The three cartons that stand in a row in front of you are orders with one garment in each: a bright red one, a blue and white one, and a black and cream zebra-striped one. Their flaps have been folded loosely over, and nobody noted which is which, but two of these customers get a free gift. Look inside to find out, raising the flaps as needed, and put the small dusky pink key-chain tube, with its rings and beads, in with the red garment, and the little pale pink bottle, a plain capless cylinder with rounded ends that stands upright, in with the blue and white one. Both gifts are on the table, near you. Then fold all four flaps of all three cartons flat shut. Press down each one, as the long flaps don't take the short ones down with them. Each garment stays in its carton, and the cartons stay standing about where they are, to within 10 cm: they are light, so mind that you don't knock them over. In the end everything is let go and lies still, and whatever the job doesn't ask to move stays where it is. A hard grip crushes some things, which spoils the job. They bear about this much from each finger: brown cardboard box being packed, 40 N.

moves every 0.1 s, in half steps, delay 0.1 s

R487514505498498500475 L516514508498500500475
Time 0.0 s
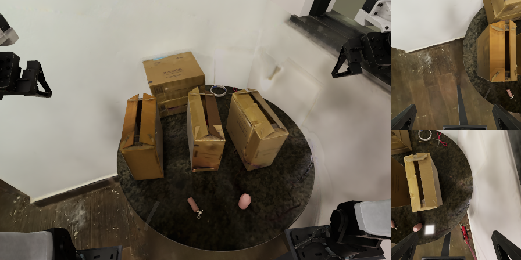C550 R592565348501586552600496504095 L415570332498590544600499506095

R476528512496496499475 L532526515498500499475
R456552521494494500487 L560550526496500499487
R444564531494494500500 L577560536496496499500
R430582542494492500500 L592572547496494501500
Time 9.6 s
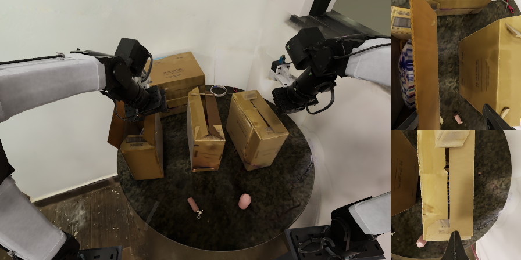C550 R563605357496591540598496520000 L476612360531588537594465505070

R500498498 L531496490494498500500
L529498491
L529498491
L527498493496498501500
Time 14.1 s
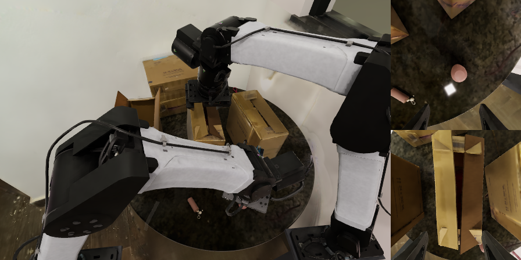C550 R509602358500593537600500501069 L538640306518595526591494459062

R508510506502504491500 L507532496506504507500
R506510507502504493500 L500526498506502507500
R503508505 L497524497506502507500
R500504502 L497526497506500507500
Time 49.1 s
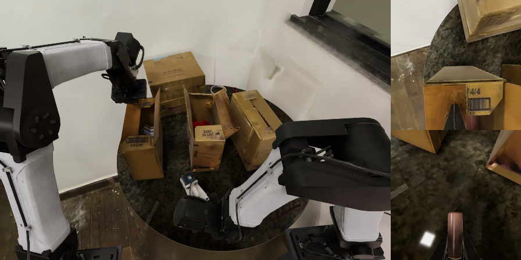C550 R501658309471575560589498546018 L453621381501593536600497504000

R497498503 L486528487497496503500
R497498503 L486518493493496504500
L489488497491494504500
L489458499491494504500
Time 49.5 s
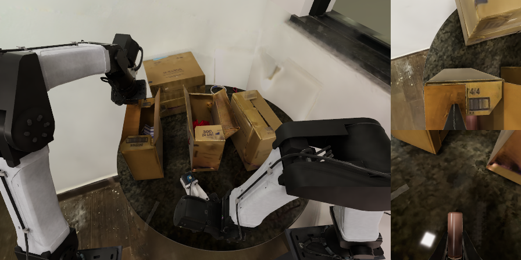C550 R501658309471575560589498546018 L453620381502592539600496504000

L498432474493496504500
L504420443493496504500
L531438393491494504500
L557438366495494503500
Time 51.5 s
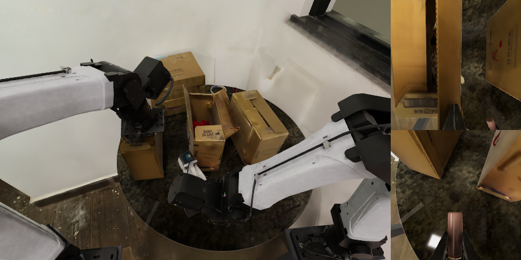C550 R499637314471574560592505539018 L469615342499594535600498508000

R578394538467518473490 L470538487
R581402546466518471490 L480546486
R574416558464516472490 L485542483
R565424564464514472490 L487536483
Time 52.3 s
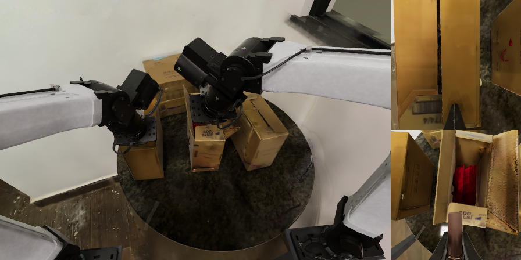C550 R509598347490586549599505513018 L466620341501592540600496506000

R513554569460508479490 L489452505491498506500
R506556556463508484490 L486424512493498504500
R504552532468504487490 L477428508493498504500
R504546516472504488490 L470450497491500506500
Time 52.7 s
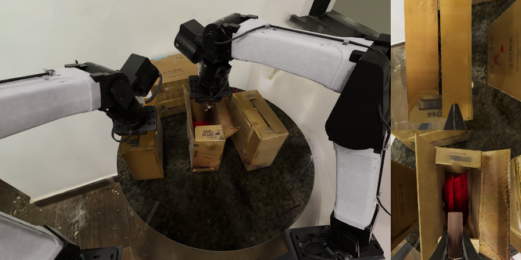C550 R509602364499592538600500504018 L466611345501592540600496506000

R505538495477500489490 L473486482487500507500
R504530483482498492490 L480504478487500507500
R504528476484498494490 L487506483491500504500
R503526479484498494490 L489504490493500504500
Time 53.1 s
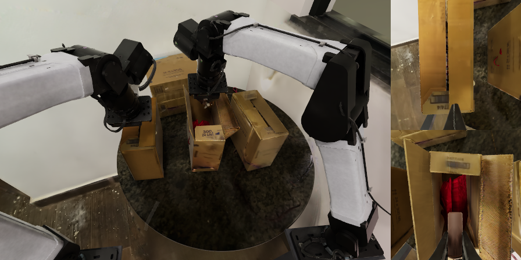C550 R509604367502594533600497502018 L464607345500593538600497506000

R503526481486498495490 L492502492495500503500
R502524483486498495490 L490502494
R500524485489498497490 L493500496
R501520489491500496490 L495500497
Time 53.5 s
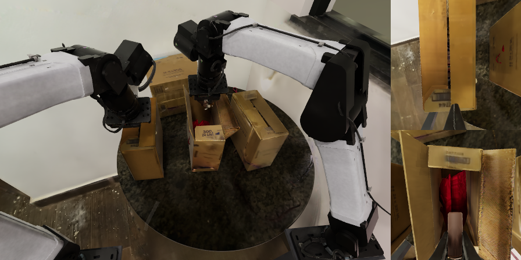C550 R510605366502595530600496503018 L463607344499593536600498506000

R500510494
hold
R498496500
R497496503
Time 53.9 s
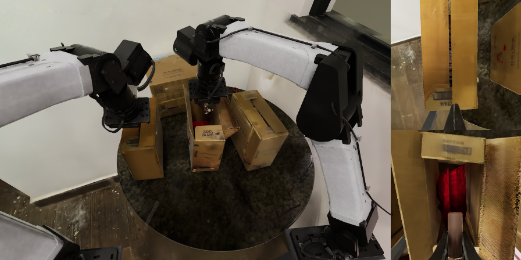C550 R510608365504596526600495503018 L463607344499594535600499506000

R497496503
hold
hold
hold
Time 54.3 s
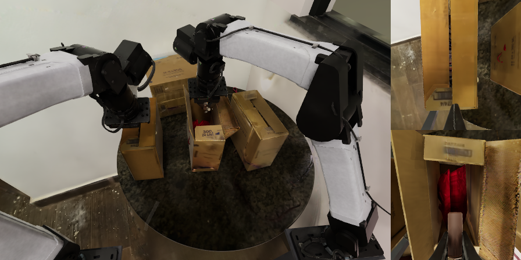C550 R510607365504596527600495503018 L463607344499594535600499506000

hold
R500512502 L487486499502498500540
R500520506 L474472494502498501540
R500540510 L451450487504500501540
R501558512 L435430481506500500531
R501576514 L417408471508502500523
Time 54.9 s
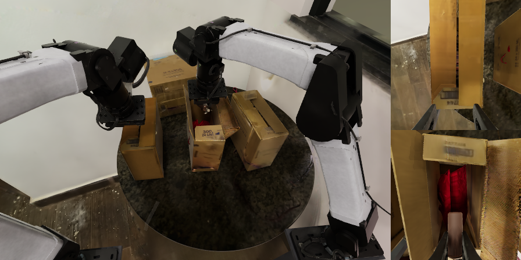C550 R510609365504596527600495503018 L458604344497594535600500508054

R498584517 L406398464506504500508
R498584517 L398402455504508501500
R496580516505500505490 L397412450502510500500
R495566514505498505490 L398420447500512500500
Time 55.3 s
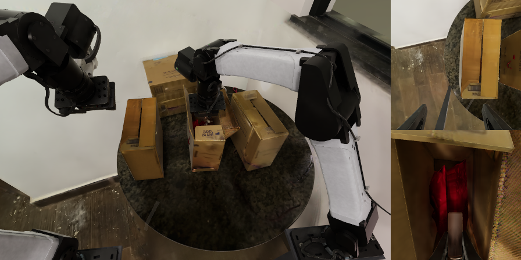C550 R511622365506597525600493503018 L441588342496591541599499512069

R493554514507500504490 L402424446500514500500
R493538514507500504490 L416432453500516500500
R496528509505500505490 L429440456500518500500
R498518507 L453454462500518498500
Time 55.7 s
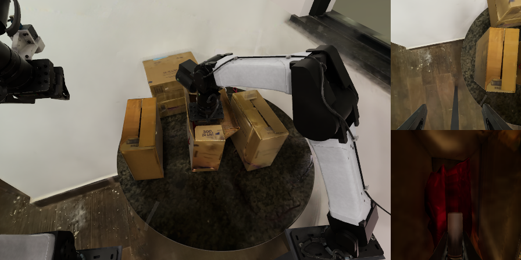C550 R510630365505596526600494503018 L421575336493590543599501515069

R501512506 L468466471499518496500
R501506506 L492486484497516495500
R503508503 L506498492497514495500
R504508501 L516504496499512494500
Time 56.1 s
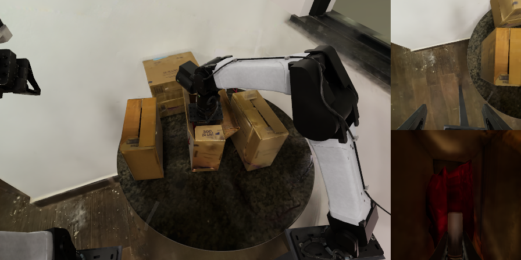C550 R510631366504596527600495503018 L413569332494590543599502511069

R504508501 L514500499501508496500
R504504501 L512500499501506496500
R503500503 L510498500503506495500
R503498503 L508498500
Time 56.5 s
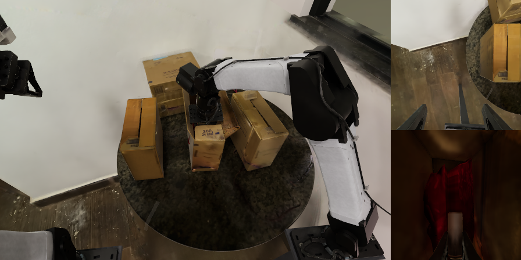C550 R510632366504596527600495503018 L414569331496590542600501508069

R503498503 L506498500
R503498503
R502496501
R502496501
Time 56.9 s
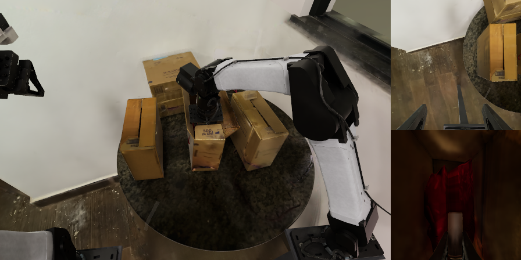C550 R510632366503596527600496503018 L415569332498590543600499506069

R502496500
hold
hold
hold
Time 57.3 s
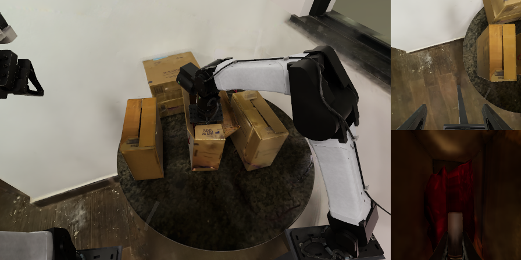C550 R510632366503596528600496503018 L415569331498590544600499506069

hold
hold
hold
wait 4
R502498500500500498514
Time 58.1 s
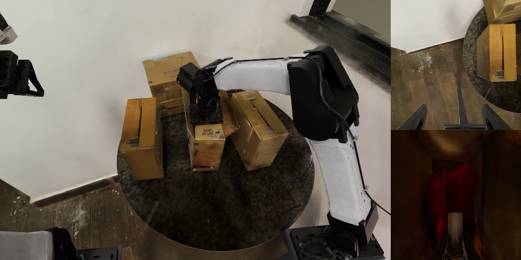C550 R510632366503596528600496503018 L415569331498590544600499506069

R502498500500500498513
R500498500500500500510
hold
R499498502
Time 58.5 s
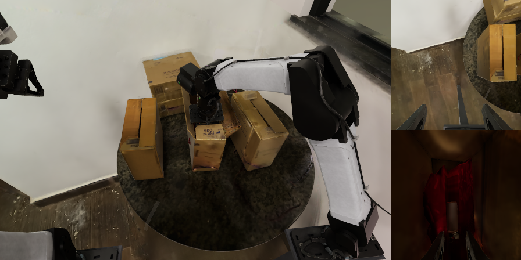C550 R510632366504596527600495503029 L415569331498590544600499506069

hold
R499494502
R499492502
R499480504
R498468507
R494446510
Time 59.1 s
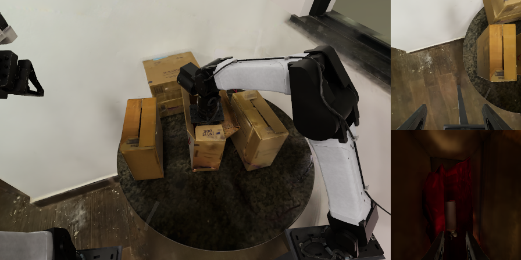C550 R511631366505596526600494503029 L415569331498590544600499506069

R494428508
R486412503504498501500
R485404498
R471402499512496499500
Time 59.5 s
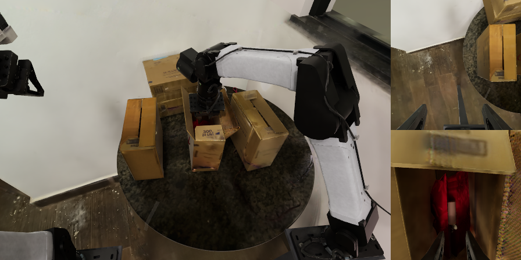C550 R510621369503596528600496502029 L415569331498590544600499506069

R458410496517496496500
R436438500525498492500
R410460502531498490500
R403500508531500490500
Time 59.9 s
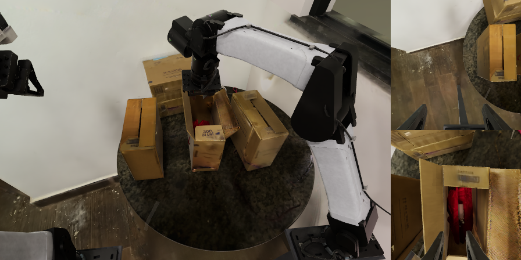C550 R502601372498591541600500503029 L415569331498590544600499506069

R408526511530504488500
R427536514526506487500
R436530518525506492500
R462524512517506494500
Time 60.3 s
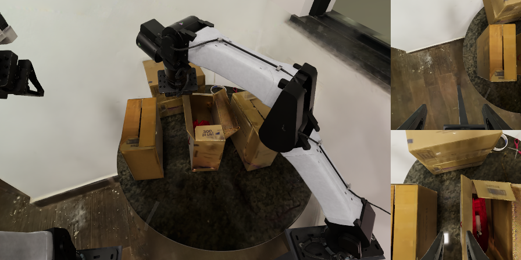C550 R488601373500584554600498505029 L415569331498590544600499506069

R482522502509504494500
R491520498505504495500
R489520499503502495500
R487520497
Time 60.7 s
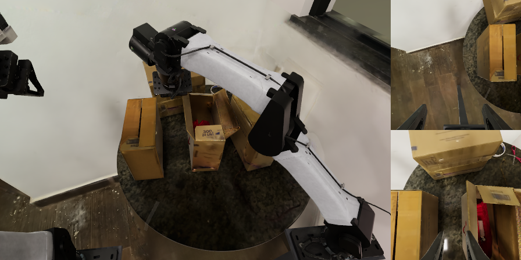C550 R486601375502582558600496503029 L415569331498590544600499506069

R487520497
R486524495
R488520495
R493512496
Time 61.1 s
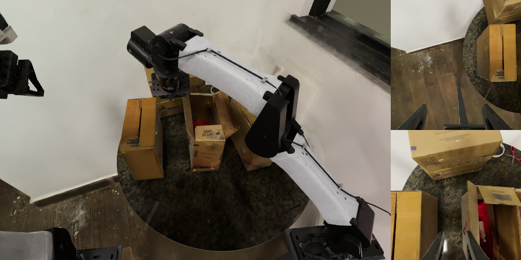C550 R485603375503581559600494503029 L415569331498590544600499506069

hold
R502494501
R500488502
R499486504
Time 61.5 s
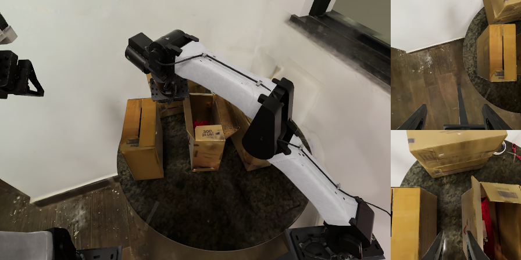C550 R484605374504582558600493503029 L415569331498590544600499506069

R499488502
R499488502
R500490502
R500492502
